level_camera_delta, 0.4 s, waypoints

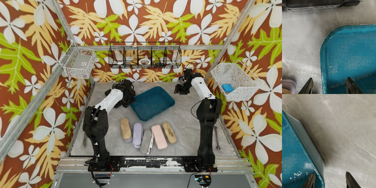R 299 746 620, -27 94 22, 96 27 2, 48. L -87 745 515, 19 95 25, 82 -29 49, 49. Camera 864, -1 77 64, 100 1 0

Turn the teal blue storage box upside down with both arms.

R498504493496498501499 L499502497497499500499
